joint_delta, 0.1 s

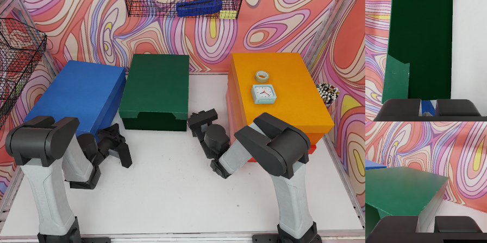R joints 37 122 43 80 18 -11, 434 -52 84, 95 33 2, 32 -93 18, 0. L joints -4 119 22 85 24 87, 417 246 50, 86 -47 -20, -24 -3 -97, 0. Camera -110 3 768, 60 -1 -80, -2 -100 1

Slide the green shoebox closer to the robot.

R487535521504483517500 L505529533471477537500
